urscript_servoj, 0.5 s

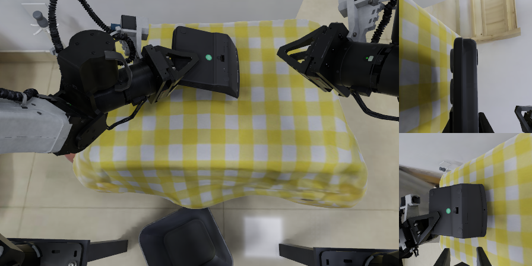R joints 17 73 47 -15 -26 42, 323 -135 167, 53 62 -58, 1 -69 -72, 26. L joints -31 102 37 47 23 -69, 353 26 100, 55 -78 -29, -2 -36 93, 20. Camera 64 -8 544, 33 3 -94, 3 -100 -2
servoj([0.2936, 1.2731, 0.8207, -0.2574, -0.4475, 0.7386]) # right
rq_move(185) # right
servoj([-0.5348, 1.7874, 0.6371, 0.8280, 0.4043, -1.2071]) # left
rq_move(201) # left

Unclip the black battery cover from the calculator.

servoj([0.5060, 1.4857, 0.6629, 0.1786, -0.2662, 0.9044]) # right
rq_move(182) # right
servoj([-0.5363, 1.9301, 0.5880, 0.9189, 0.4227, -1.2060]) # left
rq_move(255) # left
